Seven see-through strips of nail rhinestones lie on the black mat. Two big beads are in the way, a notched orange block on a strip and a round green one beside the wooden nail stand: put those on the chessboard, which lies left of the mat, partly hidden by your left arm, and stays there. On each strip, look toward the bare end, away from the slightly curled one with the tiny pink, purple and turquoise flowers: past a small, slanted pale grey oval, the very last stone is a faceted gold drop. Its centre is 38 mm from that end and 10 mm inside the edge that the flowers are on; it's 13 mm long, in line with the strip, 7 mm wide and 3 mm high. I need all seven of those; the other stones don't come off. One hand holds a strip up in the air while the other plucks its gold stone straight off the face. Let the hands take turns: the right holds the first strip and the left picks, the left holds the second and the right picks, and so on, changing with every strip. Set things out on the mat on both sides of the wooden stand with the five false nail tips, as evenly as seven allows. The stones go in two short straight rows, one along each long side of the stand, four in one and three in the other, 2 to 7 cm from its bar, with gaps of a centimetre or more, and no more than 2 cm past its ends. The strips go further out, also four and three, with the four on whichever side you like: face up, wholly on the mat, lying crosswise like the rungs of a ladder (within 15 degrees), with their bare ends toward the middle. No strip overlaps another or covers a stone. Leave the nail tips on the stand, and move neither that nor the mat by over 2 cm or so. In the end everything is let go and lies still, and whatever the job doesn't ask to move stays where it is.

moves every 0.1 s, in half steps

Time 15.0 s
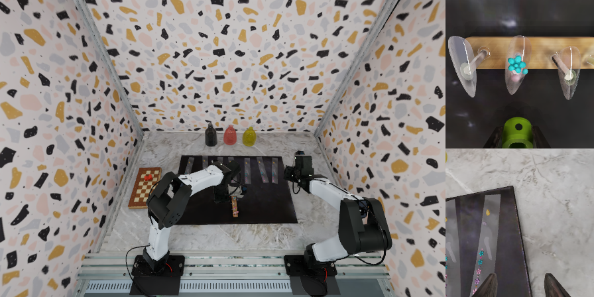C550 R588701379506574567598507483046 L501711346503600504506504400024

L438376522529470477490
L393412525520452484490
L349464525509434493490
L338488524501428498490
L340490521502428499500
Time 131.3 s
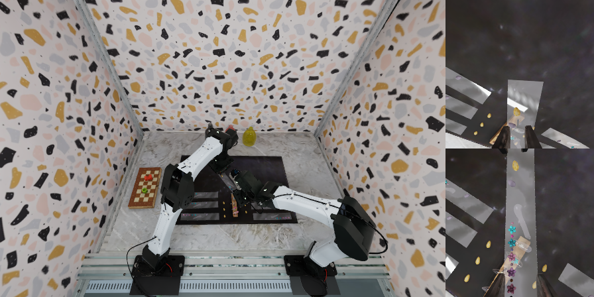C550 R519698347468583546582500557030 L500693371503600503577496563014

hold
hold
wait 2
L502504499
L502512499
L502520499
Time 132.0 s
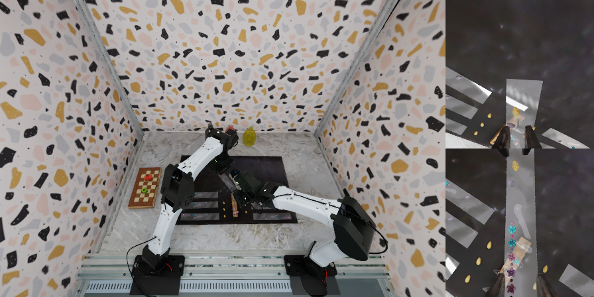C550 R518698347468583546582500557030 L500694370502600503577496563014

L502526499
L503524503
L504518505
L506514507503500497500
L506510507
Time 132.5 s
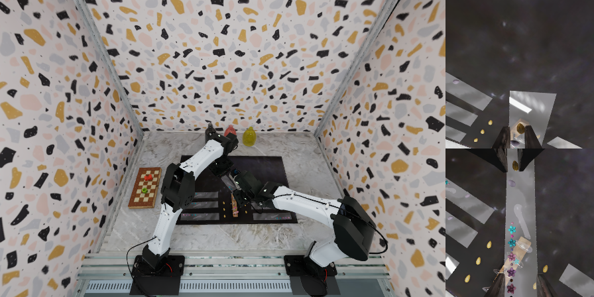C550 R518698347468583546582500557030 L500699369501600501578498563014

L504504507
L504504505
L503504503
L501504504
L501504502
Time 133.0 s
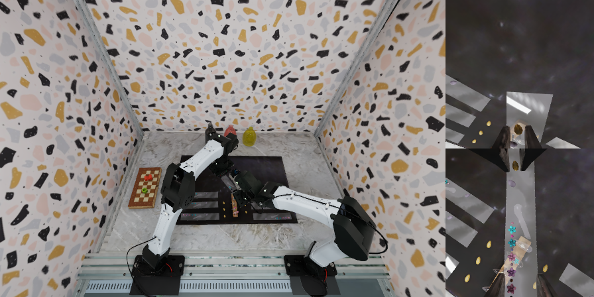C550 R519699346468583546582500557030 L500699370502600501578498563014

L501502504
R497498503 L499500504
R495494506 L499496504
R495494506 L499496504
R495494506 L499494504
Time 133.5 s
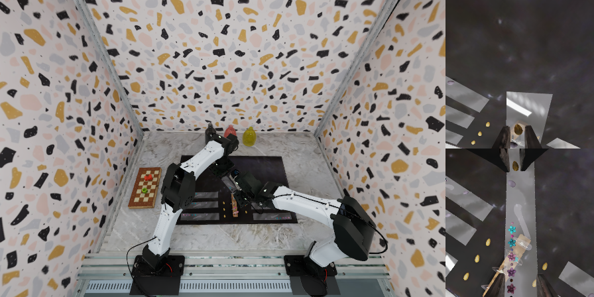C550 R519699346469584545582500557030 L501700369502600502578497563014

R495494506 L501494504
R495494506 L501494504
R495494504 L501494504
R495494504 L499494502
R495494504 L499496502
R495496504 L499496502
R496496501
R496498501
R496498501
R496498501
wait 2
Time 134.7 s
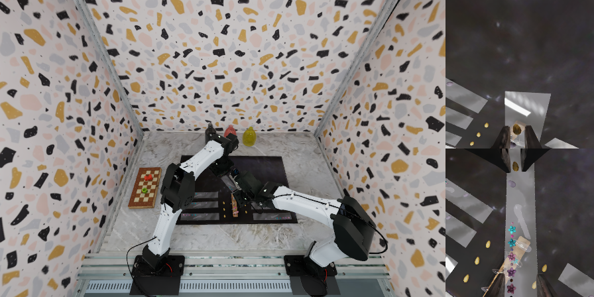C550 R519699347468583546582500557030 L501699370502600503578496563014

L499500498498500501492
L499500498498500501492
hold
hold
hold
hold
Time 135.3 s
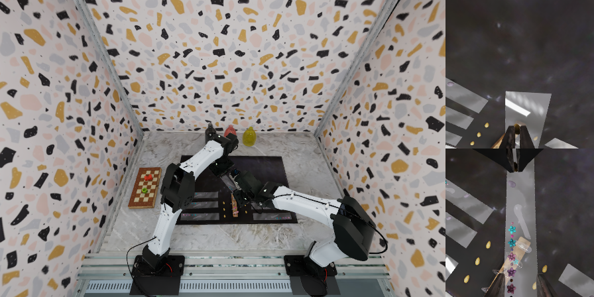C550 R519699347468583546582500557030 L500699370502600503578496563005

L501496498498502501506
L503494497
L503488497501502498500
R503504497 L505484496
R505506494 L505478496505502494500
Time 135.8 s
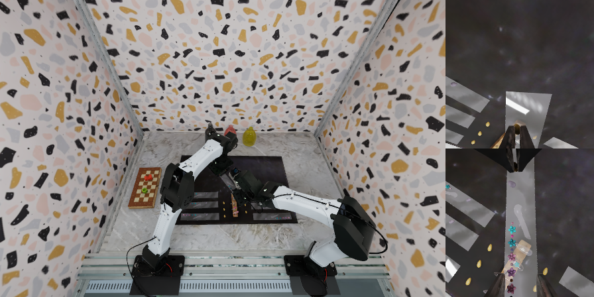C550 R518698347467582547582500557030 L500698371502600503577496563006

R505506494 L507468496507502494500
R528508504497486497490 L507464496507502494500
R551510512499472496490 L507462496508502491500
R596512529499448496490 L508474479505516494500
R635516534498428494490 L510488464501532498500
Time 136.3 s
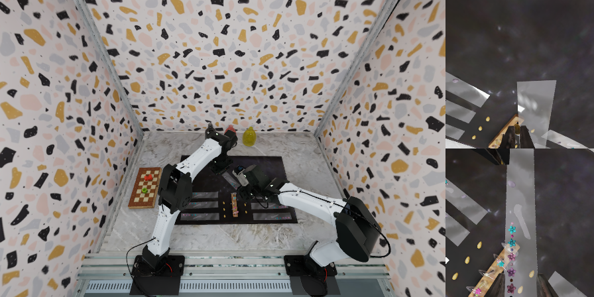C550 R526697353461581543575501566030 L500694370504600505578493562006

R647520533500412494490 L512506449498546501500
R640526518498398492490 L521518442501556502500
R628538503498392492490 L524528445502558501500
R621544501496392493490 L524530454506558498500
R616552492496402495490 L526530466511554495500
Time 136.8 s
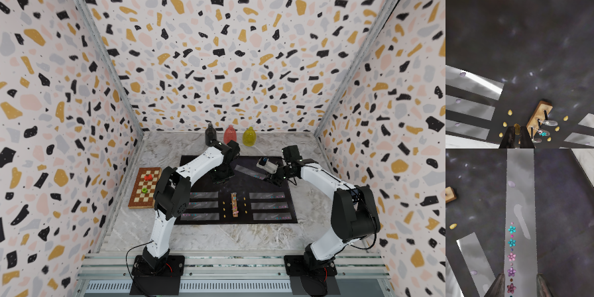C550 R557700370450583527537492592030 L501700358502600501593498536006

R613554486497412497490 L525534472513550494500
R592554473494426502490 L526544474513548494500
R576554468491438505490 L526554474511546495500
R539560449481454507490 L518564482504534499500
R513564438470470511490 L512566490497524503500
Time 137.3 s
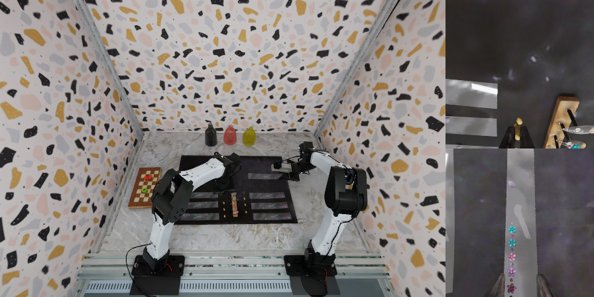C550 R575711376448584513502486599030 L502710352502600501599498513006

R497552432467482509490 L510552499497514503500
R492536438468490511490 L505554494493510506500
R493516446474496510490 L504540493495508506500
R496510449475498507490 L504526493497506503500
R495510447475500507490 L504520493499506502500
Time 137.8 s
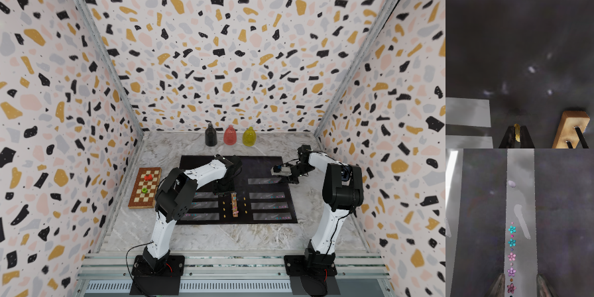C550 R575715374446584507497490599030 L503715352501600499600499510006

R496510449475500507490 L504518493
R496510449475500507490 L504518493
R496510449475500507490 L502518493
R496510451475500507490 L502518493
R496508456479500506490 L498514494
R496506464483500505490 L497508497
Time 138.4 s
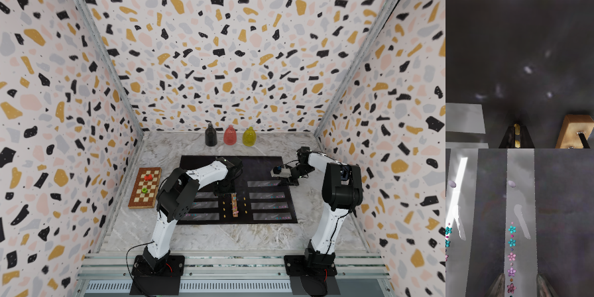C550 R574716370444583500496497600030 L503717351500600498600500508006

R499502475488500503490
R501500487494500502490
R503500495
hold
hold
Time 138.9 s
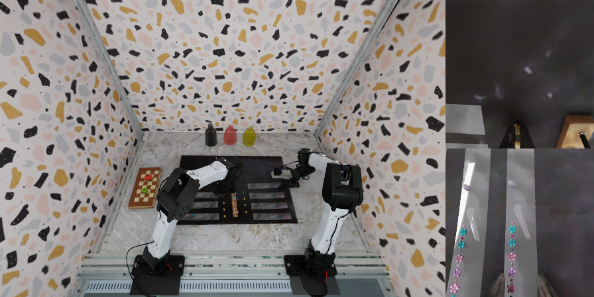C550 R574716368443582497496501600030 L503717351500600498600500507006

hold
hold
R501502502500500500514 L500500500500500500514
R501502502500500500513 L500500500500500500510
R501502502499500498510 L500500500500498500506
hold
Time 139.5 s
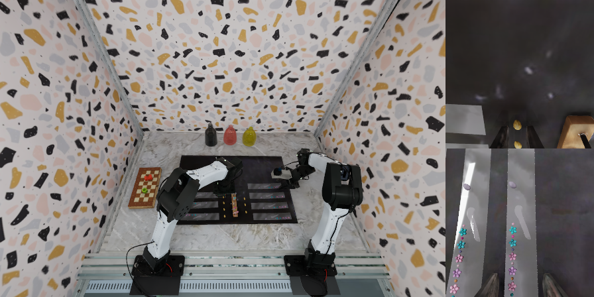C550 R574717367443582497496501600043 L503717351500600499600500507016

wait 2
R502472508510502497500 L503474503505500494500
R502444514520502496500 L506450507512500490500
R508404527524522495500 L491410513523500485500
R514366540525540493500 L479370521532500480500
R520366546513566496500 L439364528538500487509
R525386549499584498500 L403380530536500496509
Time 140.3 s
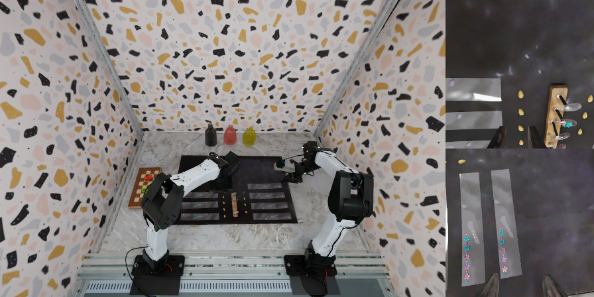C550 R575700371445582514514493599043 L499702352507599512599492506022

R529410550490590503500 L366410526531498508513
R529422552488590503500 L357426522527500513509
R528430546495574504500 L366432518525502514511
R524434541501562502500 L378432516525504514507
R518448534506540500500 L408444512522506510506
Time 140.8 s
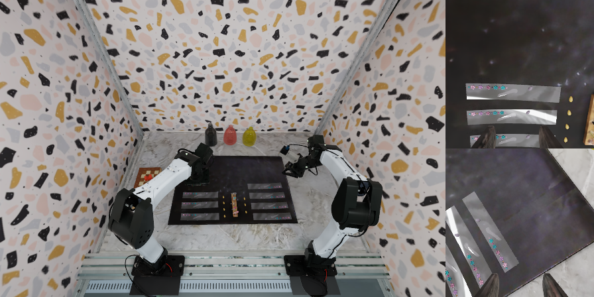C550 R578692375451584526554506584043 L473689356500596527599497510039

R515456529510526497500 L430456510517506510500
R512462526513516496500 L462472505510506505500
R511464524515510496500 L480482504507504504500
R509464524517508495500 L490484503506504500500
R509464524517506495500 L492484502
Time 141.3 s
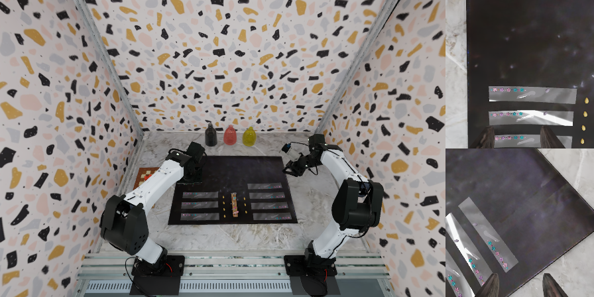C550 R578690376453584528560507579043 L467687356497595530600501507041

R508466521515504496500 L495482504506500498500
R506476515512502497500 L495482504506500498500
R503488510506500498500 L495484504506500498500
R501500504 L497486505
L499492504
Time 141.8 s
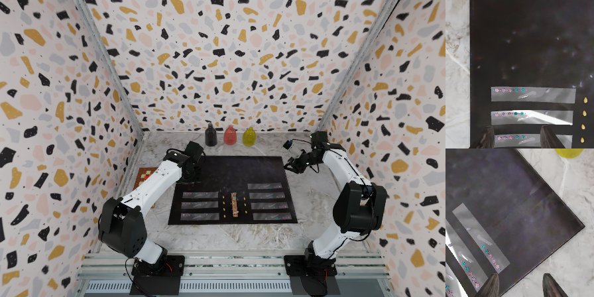C550 R579686379455582535561500579043 L466685356498595532600500507041

R500504500 L501496504
R500504500 L501498504
R500504500 L501498504
R499504498 L501498504
R499506498 L501498504
R499506498 L501498504
R499506498 L501498504
R499506498
R499506498
R499504498
R499506498
R499504498
R499504498
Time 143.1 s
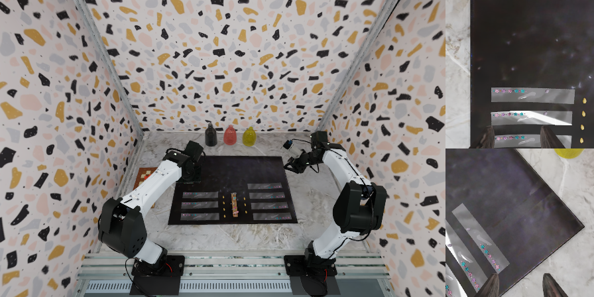C550 R579686379455582535561500579043 L466685356498595532600500507041

hold
hold
hold
hold
hold
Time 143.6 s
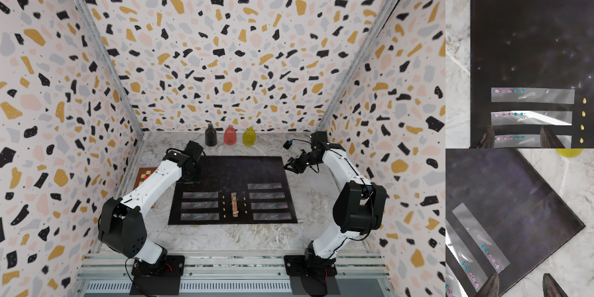C550 R579686379455583534561501579043 L466685356498595532600500507041

hold
hold
hold
hold
hold
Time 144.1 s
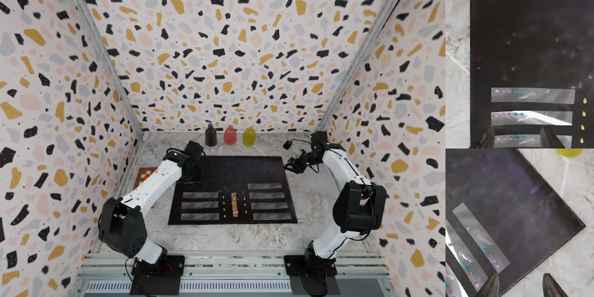C550 R579686379455583534561501579043 L466685356498595532600500507041

hold
hold
hold
hold
hold
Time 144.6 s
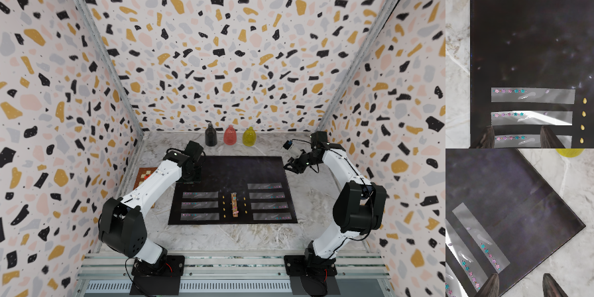C550 R579686379455583534561501579043 L466685356498595532600500507041

done
